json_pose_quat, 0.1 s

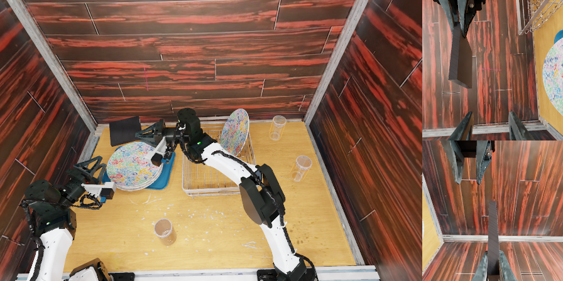R 385 175 333, 1 100 0, -3 0 100, 12. L 315 306 283, 89 -46 -3, 0 7 -100, 40. Camera -110 -69 898, 64 0 -77, -2 -100 -2
{"right": {"position": [0.385, 0.175, 0.333], "rotation": [0.016, -0.008, 0.706, 0.708], "gripper": 0.012}, "left": {"position": [0.315, 0.306, 0.283], "rotation": [0.381, -0.356, 0.623, -0.583], "gripper": 0.040}}

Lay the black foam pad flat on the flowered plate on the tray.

{"right": {"position": [0.395, 0.176, 0.328], "rotation": [0.000, -0.004, 0.706, 0.708], "gripper": 0.000}, "left": {"position": [0.319, 0.301, 0.290], "rotation": [0.350, -0.389, 0.618, -0.587]}}
